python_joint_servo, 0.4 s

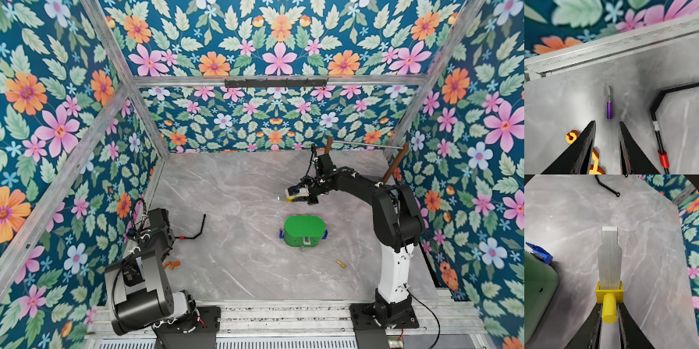R joints 18 117 84 -33 -41 -83, 403 -54 91, 7 71 -70, 92 22 32, 19. L joints 22 79 32 -24 -23 -48, 215 460 36, 13 48 -87, 96 -30 -2, 30. Camera -114 71 888, 63 0 -78, -2 -100 -1
right.servo_j([0.322, 2.039, 1.469, -0.570, -0.718, -1.454])
right.gripper.move(0.019)
left.servo_j([0.376, 1.381, 0.567, -0.426, -0.403, -0.834])
left.gripper.move(0.030)

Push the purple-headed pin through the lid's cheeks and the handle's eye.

right.gripper.move(0.000)
left.servo_j([0.402, 1.438, 0.531, -0.319, -0.390, -0.804])
left.gripper.move(0.029)
